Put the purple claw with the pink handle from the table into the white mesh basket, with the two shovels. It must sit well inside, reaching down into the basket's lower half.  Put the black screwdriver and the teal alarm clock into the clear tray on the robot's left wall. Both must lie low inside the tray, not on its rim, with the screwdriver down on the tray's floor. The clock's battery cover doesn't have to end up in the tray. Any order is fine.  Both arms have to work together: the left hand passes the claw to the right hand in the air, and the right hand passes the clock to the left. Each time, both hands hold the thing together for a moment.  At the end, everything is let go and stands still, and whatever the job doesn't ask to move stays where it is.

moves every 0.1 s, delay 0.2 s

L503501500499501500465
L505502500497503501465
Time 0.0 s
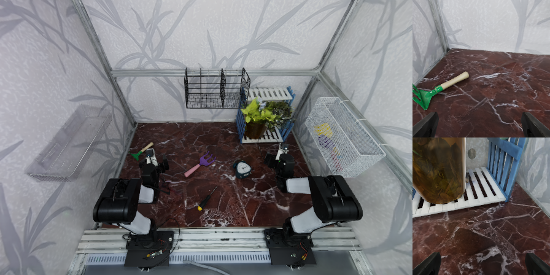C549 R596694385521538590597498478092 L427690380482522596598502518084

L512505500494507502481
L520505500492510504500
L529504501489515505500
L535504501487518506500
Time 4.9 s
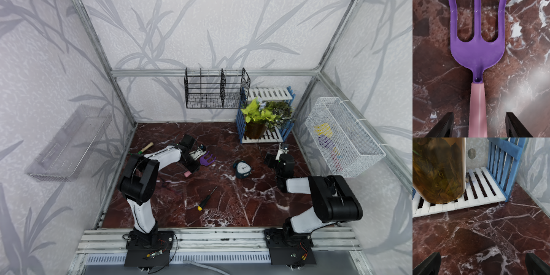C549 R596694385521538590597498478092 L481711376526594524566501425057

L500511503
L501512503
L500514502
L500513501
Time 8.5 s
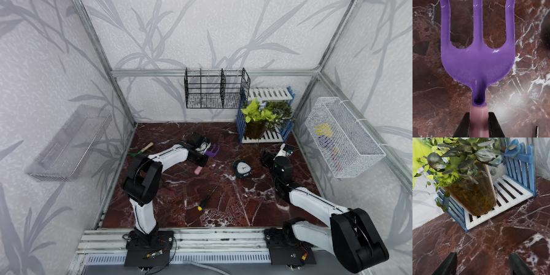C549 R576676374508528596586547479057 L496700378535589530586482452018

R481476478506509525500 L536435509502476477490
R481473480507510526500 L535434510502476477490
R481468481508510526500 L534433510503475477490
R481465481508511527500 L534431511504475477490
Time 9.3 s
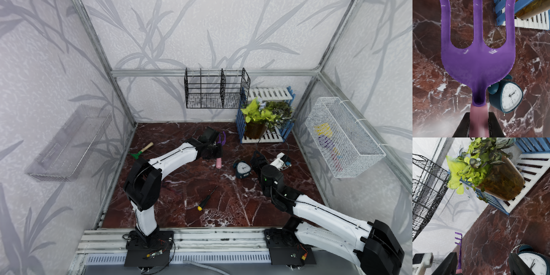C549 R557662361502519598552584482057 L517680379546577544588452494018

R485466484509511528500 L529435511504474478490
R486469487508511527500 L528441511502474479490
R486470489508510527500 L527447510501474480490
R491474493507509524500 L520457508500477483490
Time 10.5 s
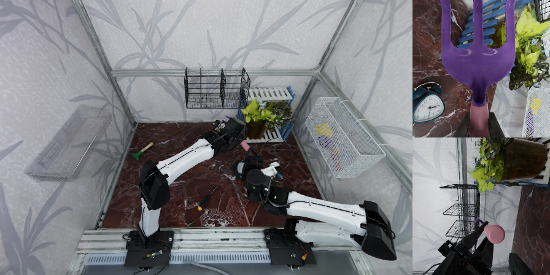C549 R544648355508507599501600493057 L537655383543561566559425531018

R499488502503502507500 L505475502503494495490
R499489501502502506500 L503477502503495495490
R499490501502502504500 L501479501503496496490
R500490500502502504500 L499481501503497497490
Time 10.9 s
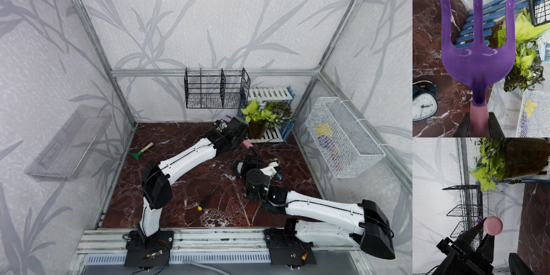C549 R543647355508506599495600495057 L538653383542560568555423533018

R501491500502502503500 L499481501504498498490
R501492500501502502500 L500481501504498498490
R501492500 L500480501504499498490
R501494500 L500482501503499498490
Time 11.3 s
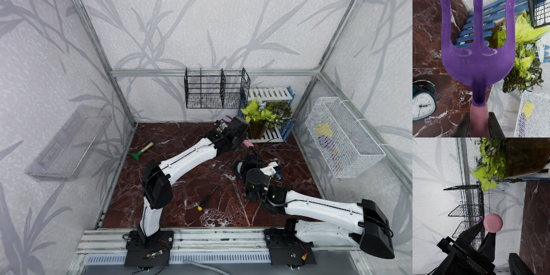C549 R543646355509505600494600495057 L538652383542560568554423534018

R501497500 L499488501
L499495500
hold
hold
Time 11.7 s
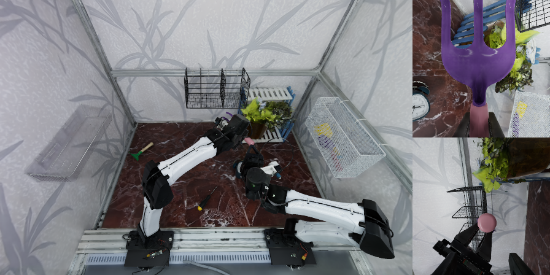C549 R543644355510504599492600497057 L538648384542557571553421532018

hold
hold
hold
R498498511497502499500
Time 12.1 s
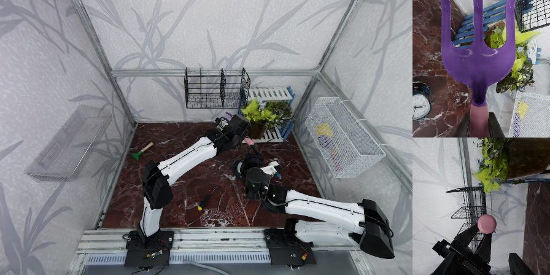C549 R543644355510505599493600496057 L538648384542558570553422533018

R498497521494504498500
R498497520494504498500
R501503519495502498500
R501509517495500498500
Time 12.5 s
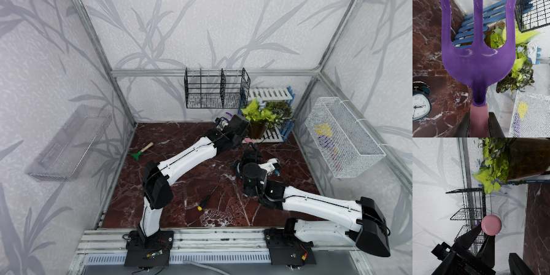C549 R543642360515507599493600494057 L538648384542558570553422533018

R500509518496499498500
R499505515497499499500
R499502512
R499501511
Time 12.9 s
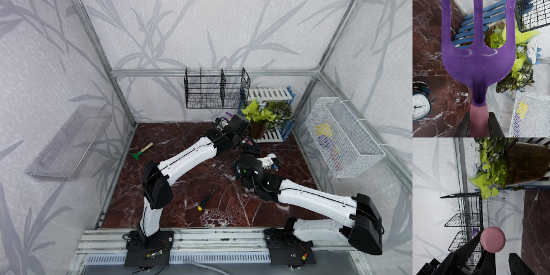C549 R543644365517511598495599490057 L538648384542558570553422533018

R500502511
R499502511
R498500509
R498498509
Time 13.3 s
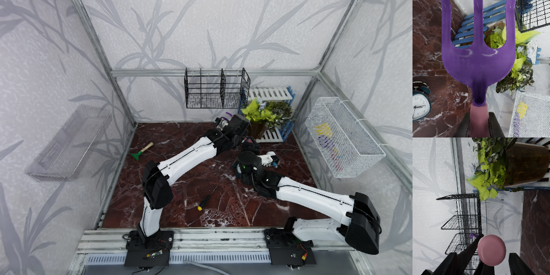C549 R544645367517513598495599488057 L538648384542558570553422533018

R498497508
R498496507
R498496505
R498496504
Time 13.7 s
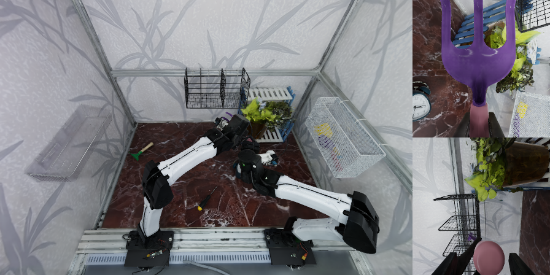C549 R544645369517513598495599487057 L538648384542558570553422533018

R498496503
R498496503501498501460
R498496503501498501460
R499496502501499501461
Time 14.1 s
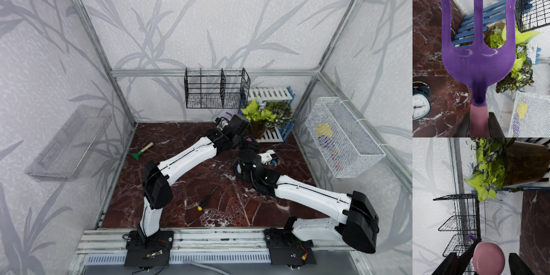C549 R544645369516513598495599488039 L538648384542557570553422533018

R499496501502499501475 L499505498
R499496501502499501475 L499505498
R499496501501499502475 L499505498
R499497500 L499506498
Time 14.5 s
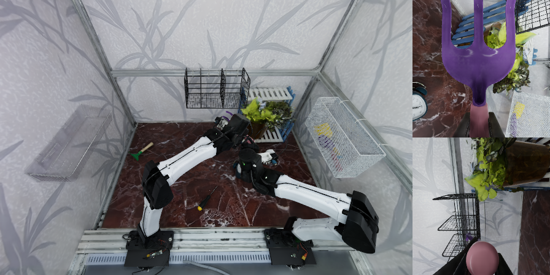C549 R544645370516513598496599488025 L538647384542556572551420532018

R499498500 L498506497
R499498500 L499506497
R499498500 L499506497
R499498500 L499506497
R499498500 L499506497
R499498500 L499506498
R500498500 L499505498
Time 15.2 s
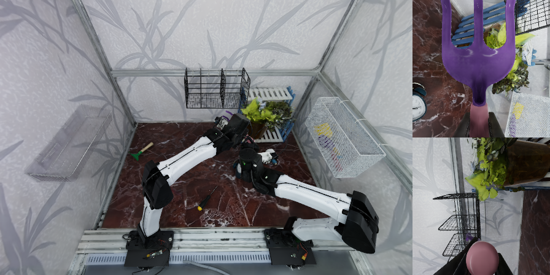C549 R544645370515513598496599488025 L538647384542556572551420532018

R501498500 L500505498
R501498500 L500505498
R501498500 L500505498
R501498500 L500505498
R501498500 L500505498
R501498499 L501505498
R501498499 L501504498
R501498500 L501504498
R501498500 L501504498
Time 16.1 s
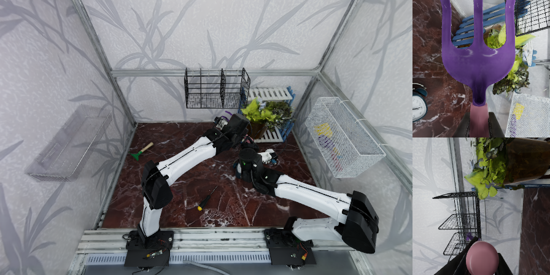C549 R543645370515513598495599488025 L538647384542556572552421532022

R501498500 L501504498
R501498500 L501504498
R501498500 L501504498
R501498500 L501503499
R501498500 L501503499
R501498500 L501503499
R501498500 L501503499
R501498500 L501503499
L501503499
L501503499
L501502499
L501502499
L501502499
L501502499500501500538
L501502499500501500538
L500501500500499499529
R497502499 L500491506502496495500
R497502499 L500491506502496495500
R498502500 L500491506502496495500
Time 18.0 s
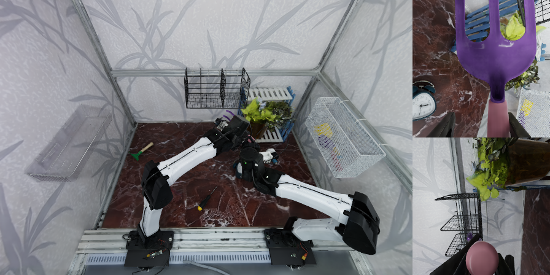C549 R544644370515512598494599488024 L538650382542559569556424532055

R498502500 L500492506502496495500
R498502500 L495485497502497496500
R498503500 L490479488502497496500
R499501498500500499490 L482475481502499498500
R501500497500500498490 L475471476502501499500
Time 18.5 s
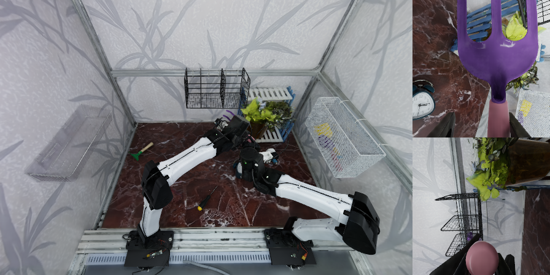C549 R544644370515512598494599488024 L538650382542559569554423533055

R506497495499501496490 L468470473502506500500
R511494493499502494490 L463473473502509502500
R518485486498503491490 L459480476502511504500
R522480480496503487490 L459484480503511505500
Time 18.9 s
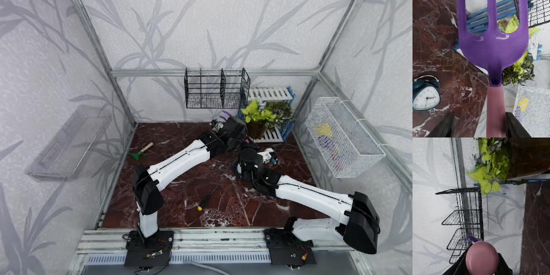C549 R542642369511511599494599489024 L531645374545560567556423531055

R526481477494503483490 L459485485505510505500
R525486475491503479490 L460484486506511504500
R525491477489503475490 L462484484507511504500
R524493479488504473490 L464486483508512505500
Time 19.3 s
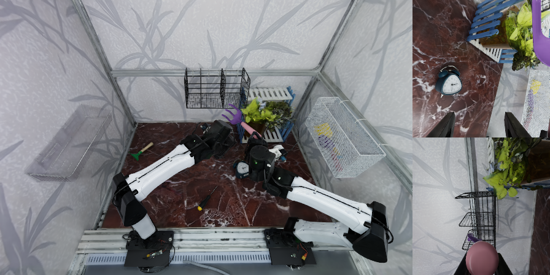C549 R548628363513507599495600493024 L520647365548566558566429526055

R526494481487505472490 L467491482508512506500
R528493482487505472490 L469495482508513506500
R530493483487506472490 L471499482508512507500
R531492484486507472490 L472501482508512507500
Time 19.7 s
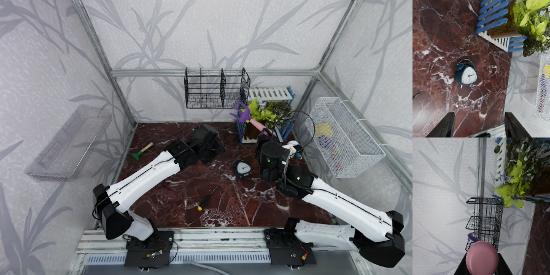C549 R555617358517509598508599489024 L510649356550569552574434516055

R532492486486508472490 L474503483509512507500
R532493489486509471490 L476505483509512507500
R533496493485510470490 L478507484510511507500
R533498495484511469490 L480508485510511507500
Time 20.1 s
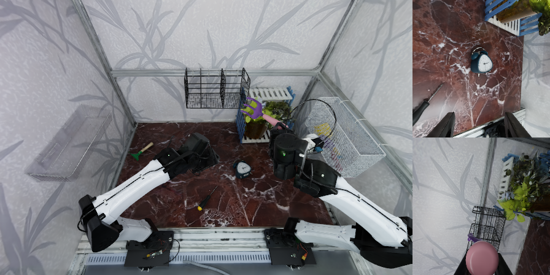C549 R564604353523510597519597485024 L503656347550574545581442504055

R534496496483511470490 L483510485510511508500
R534494496483511471490 L485510485510512508500
R535494497483512471490 L488512484511512508500
R535495498482513471490 L488514485511512508500
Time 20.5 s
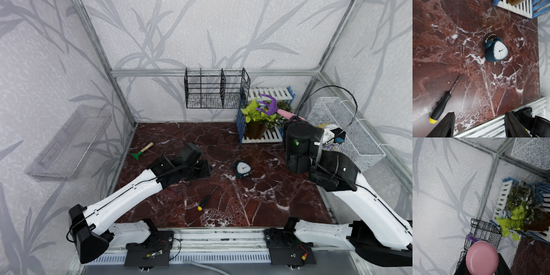C549 R574595352534512593532592476024 L497664339548578541587451492055

R535496500481513471490 L489515487511511508500
R535495501481513472490 L490514491512510508500
R536497502480514473490 L491515492513509507500
R535497502480513474490 L492515493513509507500
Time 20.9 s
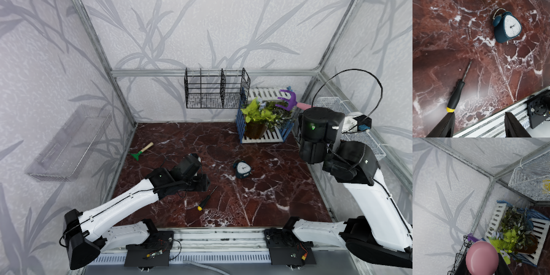C549 R586586351549512587542584465024 L493675330545582535589461477055

R535497503479514475490 L494515496514509506500
R534499505478513476490 L497514498515508506500
R534500507477513478490 L499515500515508506500
R534501508477513479490 L500516500515509506500
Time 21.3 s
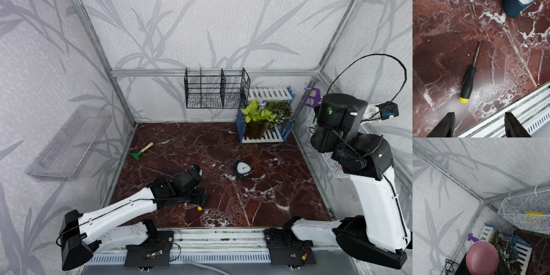C549 R601578349567509574548570447024 L490687321538587531589475461055

R533504509477513482490 L501515503515508505500
R530507509478511484490 L502513505515507504500
R521509510481508487490 L504505509514505501500
R517512510483506490490 L506501512513504500500
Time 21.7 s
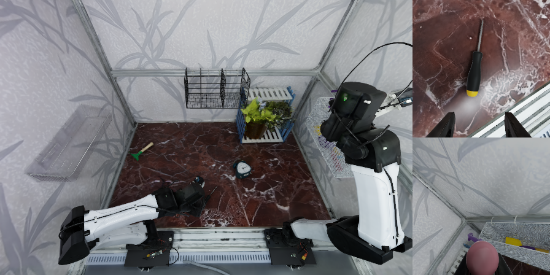C549 R614575348580508560546555431024 L488698316532589531585487449055

R514514511484505492490 L506500513512503499500
R513517511484505493490 L507500512511503500500
R510518512485504494490 L506498512510502499500
R508520513486503495490 L507496513510501499500
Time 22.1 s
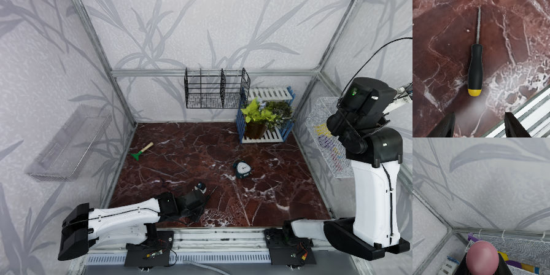C549 R619573347584506553544549425024 L487701315531589533582492443055

R507520512487502496490 L506496514510501498500
R508519510488503497490 L506497513510501498500
R506517508489502497490 L506496513509500498500
R506517507490502498490 L507495513509500498500
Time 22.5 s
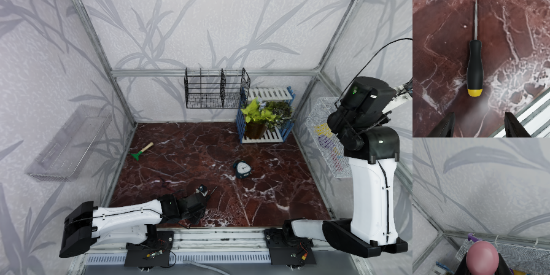C549 R622574348587506549542543420024 L487704314529590534579497439055

R506518508489502498490 L507494514509500498500
R505518508490501498490 L506493514508500497500
R502518509490500498490 L506491514508499496500
R500518510490500499490 L507489514507498496500
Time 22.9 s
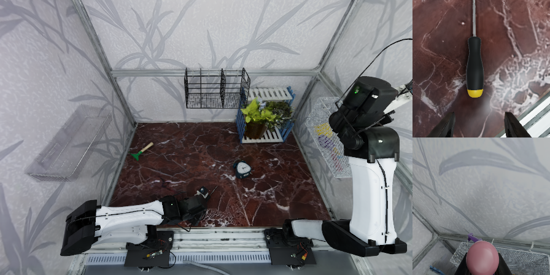C549 R624574347588505546541541418024 L487706314528590534578499437055

R500517509491500499490 L507488514507497495500
R500517509491500500490 L507488514507497495500
R500517509492499500490 L507488514507497495500
R500516509492499500490 L506489512506498496500
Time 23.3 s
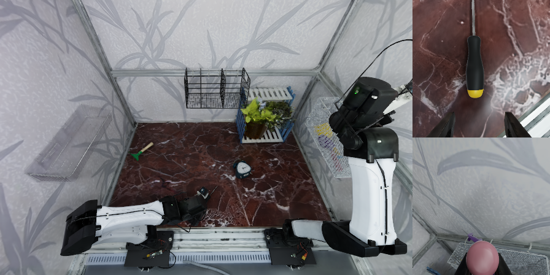C549 R624575347588505546541540418024 L487706315529589535577500437055

R500514508493500500490 L504491509505498497500
R500509504495500500490 L503493506503499498500
R500505502 L502495504
R500503501 L502496502
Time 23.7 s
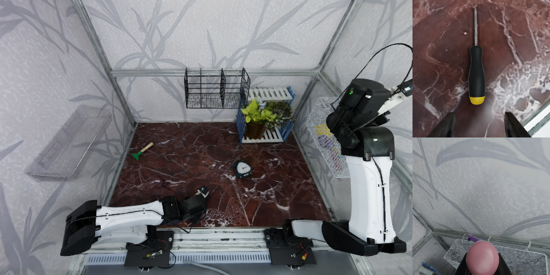C549 R624578349588508547541535416024 L488704317530587539578501438055

L502497501
L502497501
hold
hold
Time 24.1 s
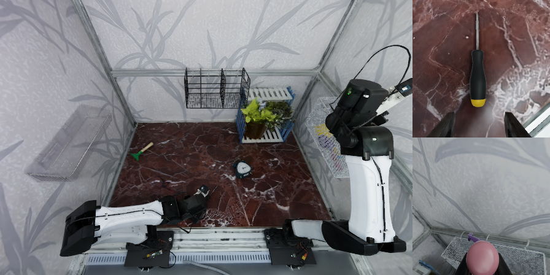C549 R624579349588508546541533415024 L489704318531586540578501438055

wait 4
L499501499
L499501499
L499501499
L499501499
R501502500499499500490 L502511504499499500500
R501504501498499500490 L505520510
R505510500494497502490 L508529514
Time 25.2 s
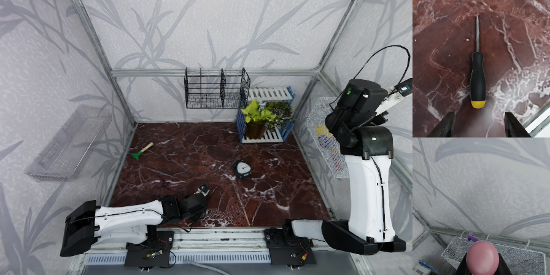C549 R624579350588509546541533415024 L489703318531586541579501438055

R508514499490495504490 L510533514
R513519496486492508490 L511530512
R515521495484490510490 L514525511501501496500
R515524493483488512490 L513519508501501496500
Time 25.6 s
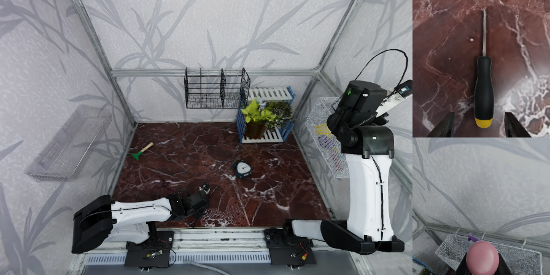C549 R628583349588515546541527413024 L490712323527588540580503440055

R514528493481486513490 L510515505501501496500
R512530495480485513490 L506509503501501497500
R511531497478485513490 L502507500
R508534499477486511490 L499507498
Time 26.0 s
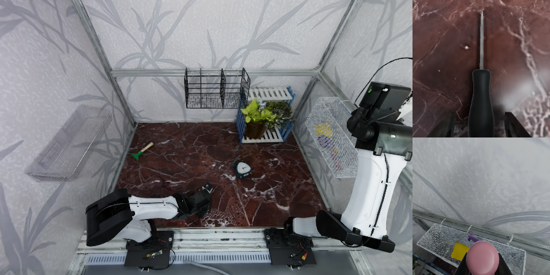C549 R637589345583532545541519411024 L494716326530586541580501440055

R507536499476487509490 L497508497
R503539499476490505490 L496509496
R500536500478492501490 L496509496
R498526501483494499490 L496507497
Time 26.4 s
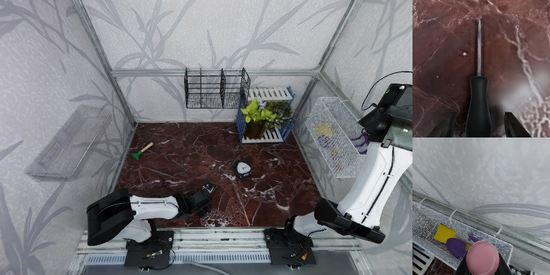C549 R643600343576551541546504411024 L494716326531585542580500440055

R496516500488497496490 L499504498
R494506498492499493490
R496502497495500493490
R500499496498501492490
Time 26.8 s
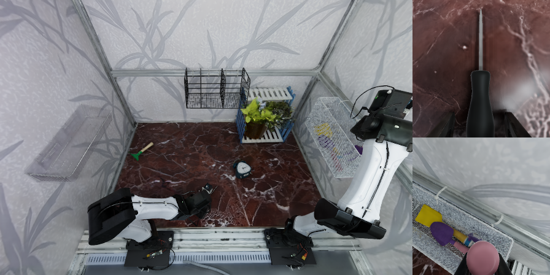C549 R642611345572560534550489414024 L493718326531586541580500439055

R502496496501501492490
R501494496501501493490
R501492497503500494490
R502493497503500494490
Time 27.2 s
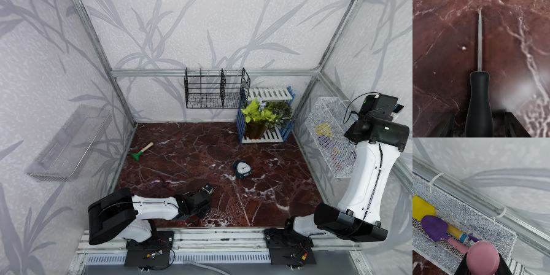C549 R642615345574560531549484414024 L494718326531586541580500439055

R501496496502500495490
R502496496503500495490
R502494496503500495490
R503494496503500495490
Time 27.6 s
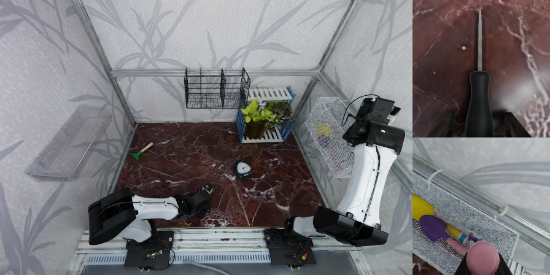C549 R642617345574559531549483414024 L494718326531586541580500439055

R502491497503500496490
R502490497503500496490
R501489497502500496522 L499500500500500500460
R501489497502500496522 L499500500500500500460
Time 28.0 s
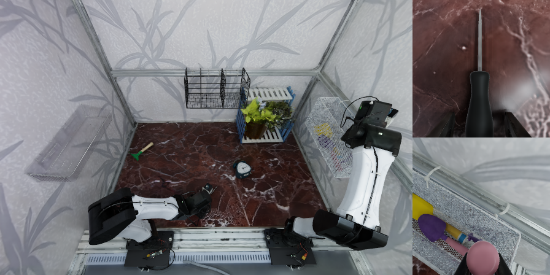C549 R642619345575559531549483414024 L494718326531586541580500439055

R501489497502500496519 L500500500500500500464
R501490496502500496500 L500499500500500500475
R500492496502500497500 L500499500500500500475
R500494497 L500499500500500500475
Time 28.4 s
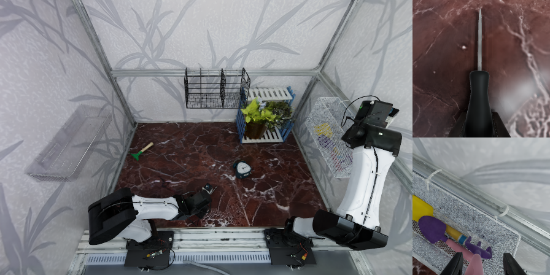C549 R643617344576556533549484414045 L493718325531586541580500439026

hold
R501502501
R501502501
R501502501
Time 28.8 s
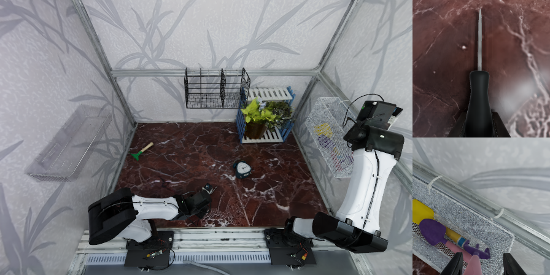C549 R643615344577555533549484414045 L493718325531586541580500439026

R501502501
R501502501
R500502501
R500502501
R500502501
R500502501
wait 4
R496488498500500499500 L501493500
R492475497501499497500 L501487500
R488464495502499495500 L498475502
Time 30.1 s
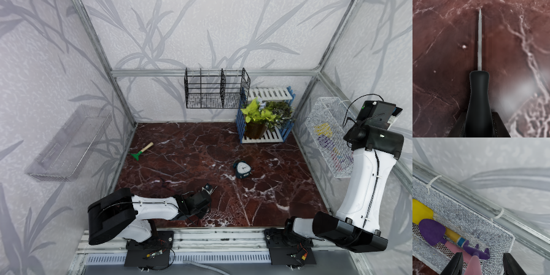C549 R643615344577555533548483414045 L493718325530587540580501439026

R483461493502497495500 L498465505501499499490
R476475494497493496540 L490461508502498500490
R471490498493489496540 L481463510503497501490
R466505502488485497528 L472468510503496504490
